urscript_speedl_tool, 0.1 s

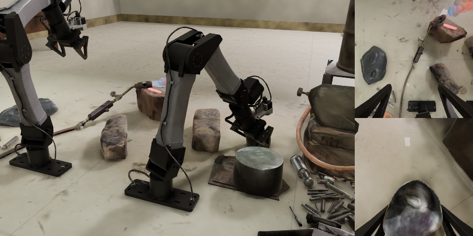R 277 514 1036, 46 81 35, 61 0 -79, 92. L -371 250 1179, 17 88 43, 92 1 -39, 92. Camera 549, 0 39 92, 100 0 0

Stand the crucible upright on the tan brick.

speedl(in_tool([0.001, 0.000, -0.006, 0.00, 0.00, 0.00]), a=5) # right
rq_move(0) # right
speedl(in_tool([0.000, 0.000, 0.000, 0.00, 0.00, 0.00]), a=5) # left
rq_move(0) # left
